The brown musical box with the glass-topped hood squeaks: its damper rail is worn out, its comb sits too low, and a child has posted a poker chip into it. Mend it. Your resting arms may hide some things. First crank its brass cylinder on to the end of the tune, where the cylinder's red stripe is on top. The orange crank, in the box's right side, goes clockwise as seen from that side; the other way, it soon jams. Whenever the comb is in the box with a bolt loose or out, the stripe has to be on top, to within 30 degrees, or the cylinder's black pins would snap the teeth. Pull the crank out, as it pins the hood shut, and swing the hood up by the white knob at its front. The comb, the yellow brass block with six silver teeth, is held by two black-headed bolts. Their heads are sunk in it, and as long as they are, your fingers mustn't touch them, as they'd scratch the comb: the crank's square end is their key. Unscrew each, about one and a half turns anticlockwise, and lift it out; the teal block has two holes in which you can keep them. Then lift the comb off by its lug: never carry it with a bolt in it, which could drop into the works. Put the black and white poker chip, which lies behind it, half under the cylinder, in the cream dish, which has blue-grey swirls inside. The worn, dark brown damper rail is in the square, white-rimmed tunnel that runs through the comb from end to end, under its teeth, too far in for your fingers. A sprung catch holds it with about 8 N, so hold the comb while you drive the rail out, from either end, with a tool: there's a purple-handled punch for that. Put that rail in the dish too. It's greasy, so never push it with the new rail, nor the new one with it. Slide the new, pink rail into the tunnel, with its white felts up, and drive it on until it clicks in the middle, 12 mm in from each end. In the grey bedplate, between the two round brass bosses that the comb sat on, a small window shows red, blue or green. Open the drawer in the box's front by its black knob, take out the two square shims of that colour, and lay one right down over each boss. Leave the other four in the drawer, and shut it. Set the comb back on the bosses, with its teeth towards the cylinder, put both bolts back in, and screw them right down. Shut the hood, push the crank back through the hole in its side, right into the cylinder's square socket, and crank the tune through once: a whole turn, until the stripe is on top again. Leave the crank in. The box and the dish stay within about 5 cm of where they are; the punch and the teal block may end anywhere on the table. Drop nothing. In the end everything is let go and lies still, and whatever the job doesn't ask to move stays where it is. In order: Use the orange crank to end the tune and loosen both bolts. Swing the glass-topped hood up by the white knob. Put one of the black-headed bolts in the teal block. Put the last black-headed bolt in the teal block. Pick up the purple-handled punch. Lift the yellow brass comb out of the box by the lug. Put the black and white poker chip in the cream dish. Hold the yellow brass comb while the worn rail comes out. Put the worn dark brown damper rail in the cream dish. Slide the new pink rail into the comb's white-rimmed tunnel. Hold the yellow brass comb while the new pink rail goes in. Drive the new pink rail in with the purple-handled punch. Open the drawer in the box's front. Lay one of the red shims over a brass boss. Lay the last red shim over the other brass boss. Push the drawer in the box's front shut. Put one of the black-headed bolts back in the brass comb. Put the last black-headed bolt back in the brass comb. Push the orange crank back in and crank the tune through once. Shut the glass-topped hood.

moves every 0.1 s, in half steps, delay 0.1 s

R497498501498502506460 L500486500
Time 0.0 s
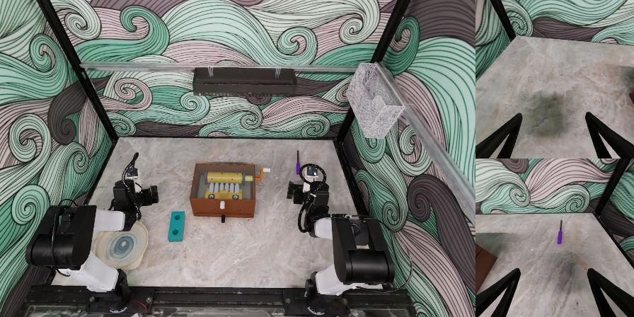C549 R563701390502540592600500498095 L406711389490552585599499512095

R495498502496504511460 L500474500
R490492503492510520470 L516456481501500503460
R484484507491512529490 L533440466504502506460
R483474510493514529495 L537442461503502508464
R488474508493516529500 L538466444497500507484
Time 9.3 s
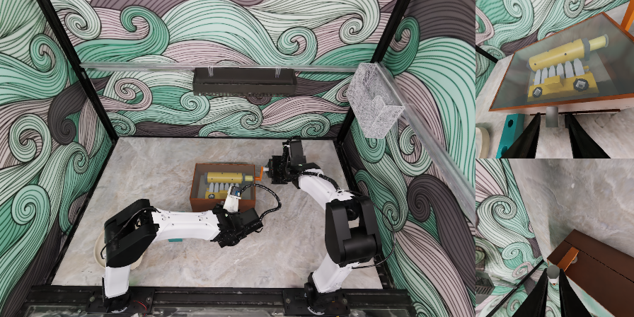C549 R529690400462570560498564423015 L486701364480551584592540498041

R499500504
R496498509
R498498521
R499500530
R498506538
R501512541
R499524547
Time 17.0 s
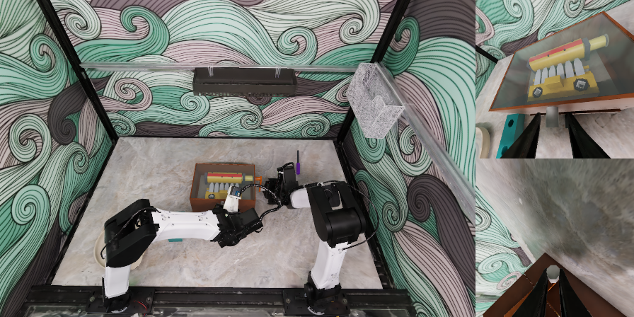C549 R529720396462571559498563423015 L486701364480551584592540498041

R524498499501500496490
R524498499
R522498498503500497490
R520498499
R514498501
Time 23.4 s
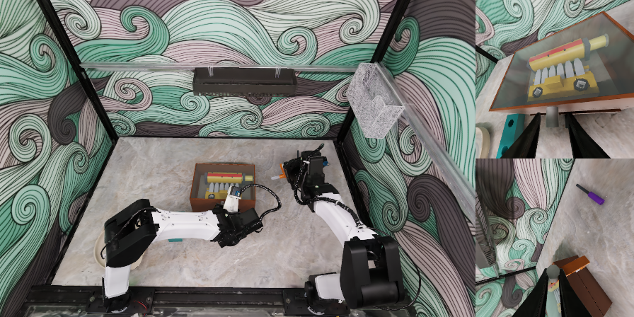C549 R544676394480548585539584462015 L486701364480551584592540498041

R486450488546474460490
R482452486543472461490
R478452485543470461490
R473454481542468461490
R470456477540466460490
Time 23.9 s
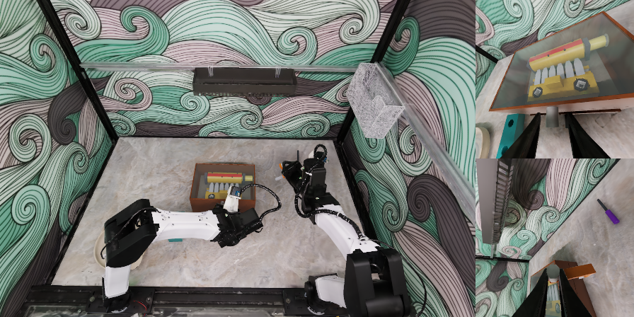C549 R542672391474534591561578488015 L486701364480551584592540498041

R468458477535466462490
R470462477531468465490
R474470479525472469490
R476478480521476474490
R478480480517478474490
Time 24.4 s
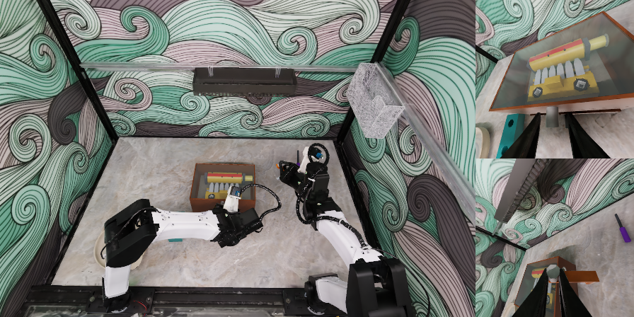C549 R537667387464527589575565511015 L486701364480551584592540498041

R480482481516480476490
R480482479513482477490
R483486483511486483490
R489490485507490488490
R489494489503494493490
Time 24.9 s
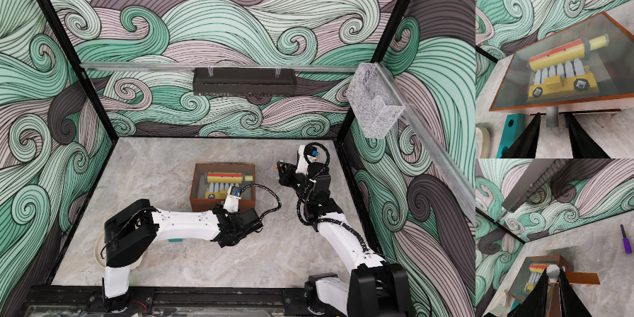C549 R535666385459525588581554522015 L486701364480551584592540498041

R491494490501496496490
R493494491
R493492491
R494492493
R497496497
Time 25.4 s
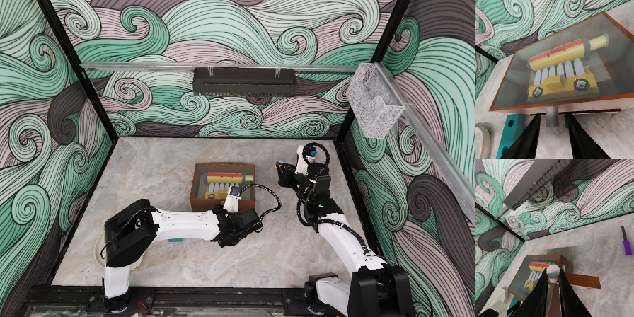C549 R534665384458524587581553524015 L486701364480551584592540498041

hold
hold
hold
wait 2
L500500500500498500495
L500500500500498500495
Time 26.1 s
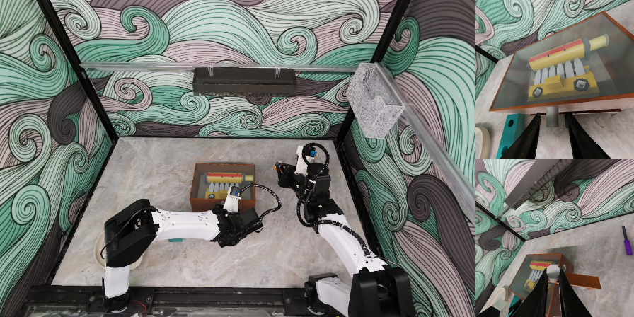C549 R534665384458525587581553524015 L486701364480551584592540498039

L500500500501498498494
L502498501501498498494
L502496501501500496494
L502496501501500498494
L502496501501500498494
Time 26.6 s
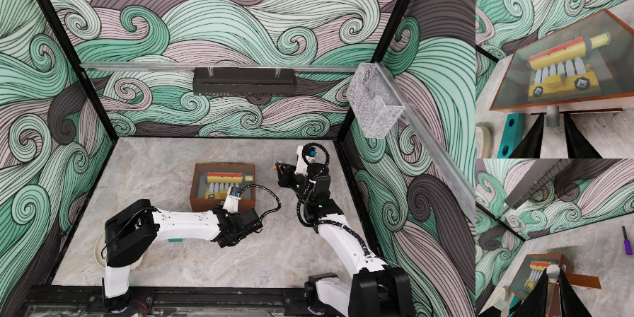C549 R534665384458525587581553524015 L486701364479551584591541498029

L502496501503500499494
L502496501501500498494
L502498501501500498494
L502498501501500498494
L502498501501500498494
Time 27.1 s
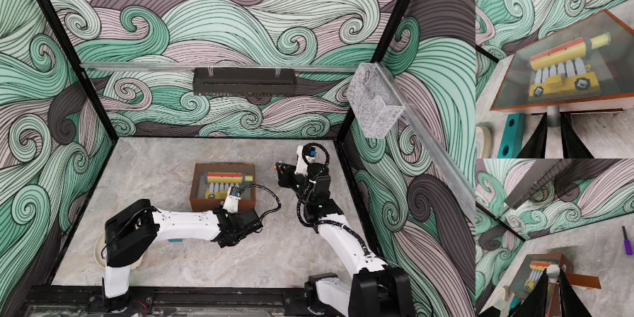C549 R534665384458525587581553524015 L486701364479551584591541498018

L502498501501500498494
L504498501501500498495
L504498501501500498495
L501486507501502498507
L502472512499504497500
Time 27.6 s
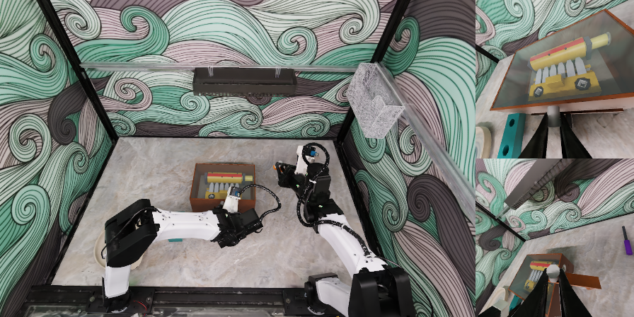C549 R534665384458525587581553524015 L486701364479551584591541498018

L502450522499510497500
L503426531498516495500
L504398549497522492500
L504380564499526493500
L507374580501528492500
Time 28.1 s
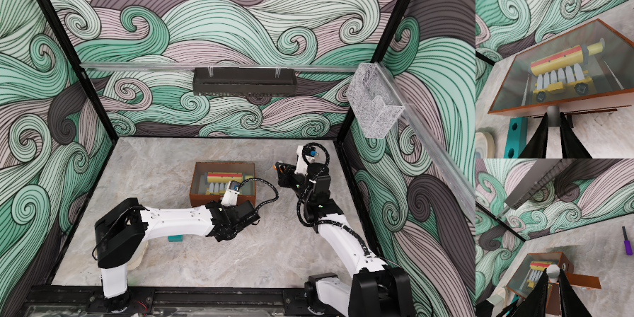C549 R534665384458525587581553524015 L486693367487556582592537489018

L506374593502528490500
L506384604503528488500
L506396608501530486500
L507416606501528486500
L506434599500526485500
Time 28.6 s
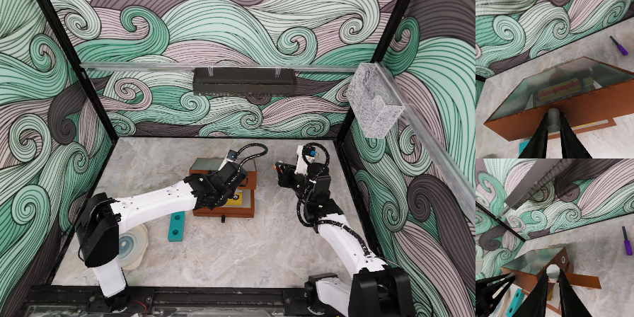C549 R534665384458525587581553524015 L487674384504558581593528475018

L504450581500520489500
L504460581502518490500
L504466588501518487500
L504470581501516487500
L504476588501516486500
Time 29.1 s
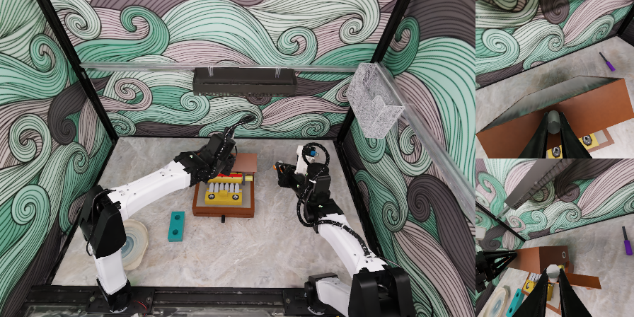C549 R534665384458525587581553524015 L488667401517559579593517468018

L503482590500516485500
L504486581500514485500
L504494586500512485500
L502500581498512484500
L503502579499510482500
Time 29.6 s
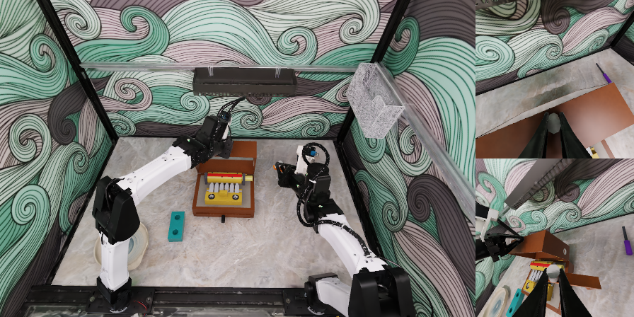C549 R534665384458525587581553524015 L488666415524558578593508465018

L503502553499510487500
L502504544500508489500
L501506541500508489500
L502506544498506488500
L501506541498506488500
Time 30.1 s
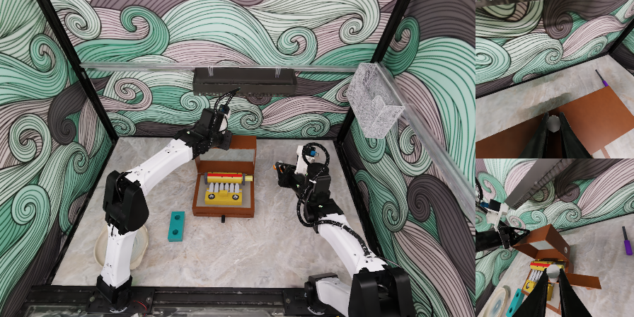C549 R534665384458525587581553524015 L489667423529557577593502463018

L501506535500506489500
L501504529499506491500
L500504526499506491500
L501506529499504491500
L500506528499504491500
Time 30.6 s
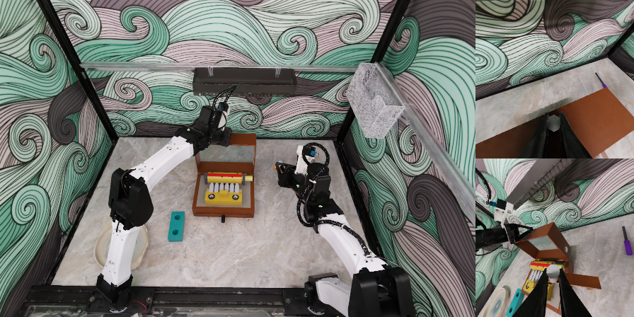C549 R534665384458525587581553524015 L489669427531557576593499463018

L499504523499504491500
L500502517500504494500
L499500513500504494500
L499500513500504494500
L499500513500504494500
L499500513500504494500
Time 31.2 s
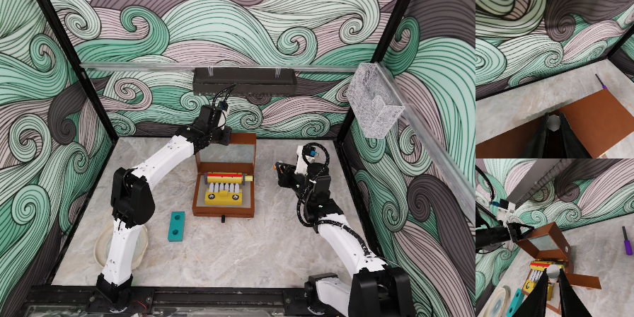C549 R534665384458525587581553524015 L489669429532557576593497463018

L500500511
L499498508
L498498506
L499496504
L499496502
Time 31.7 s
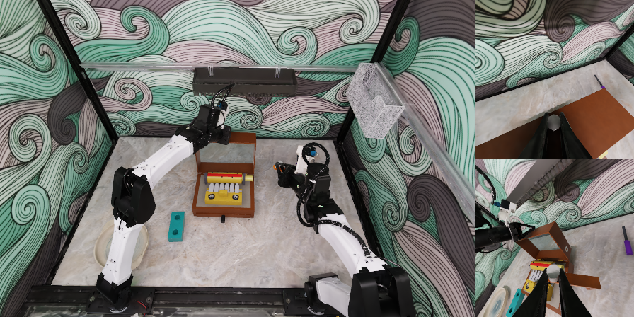C549 R534665384458525587581553524015 L489670430534556575592495461018

L497496501
L497496501
L497496501
L497496501
L497496501
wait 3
R486502497501494496490 L500496500500500500521
R474502494503490493490 L500496500500500500521
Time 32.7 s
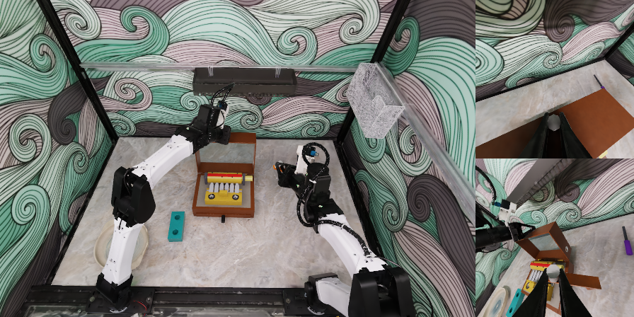C549 R534665384458525587581553524015 L488670431535556575592495461025

R447504487504478484490 L503496497500500500513
R423504482507468477490 L518500488
R441504487506474481490 L520500488
R438510482506472479490 L511494483
R433518480506470474490 L507486477
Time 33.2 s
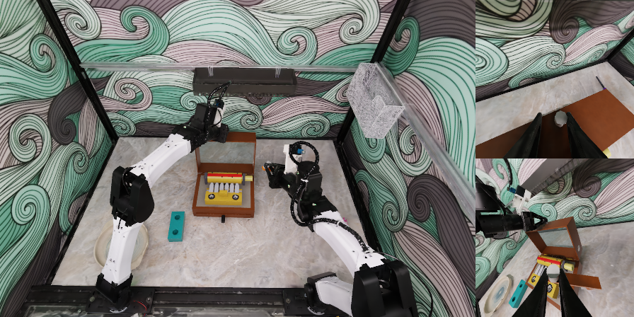C549 R521664381446525580580544540015 L487669432534556576593494462038

R445518482504474478490 L503488477
R433518480504470478490 L490466466
R431518479505470476490 L480444453
R443518481504476480490 L480442453
R434520476504474480490 L483422457
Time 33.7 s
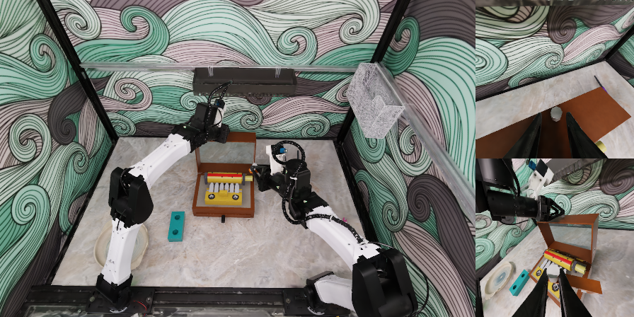C549 R508665378435527571575535556015 L486664429534555576592494462038

R432522475504476480490 L485420462499502502500
R445522482501482481490 L489440468
R445522482500486483490 L479476451499510502500
R450522484500490485490 L467522431499518504500
R451522487500494485490 L462534422501524503500
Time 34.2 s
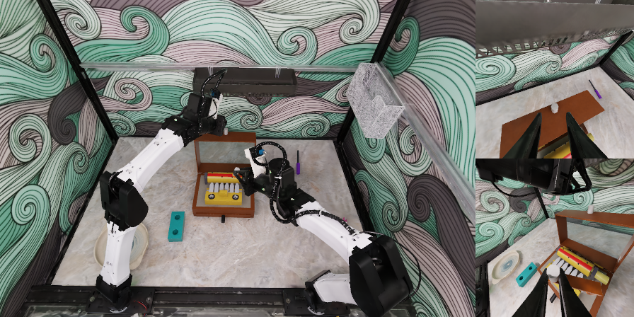C549 R495665374428529563569528567015 L483659422535557575592495461038

R448522486497494486490 L467514431512528496500
R451522487495498485490 L467502442519528490500
R451522489494500487490 L470510441521530491500
R451524487494502487490 L473514439521532491500
R453528488494504489490 L475518438521532491500
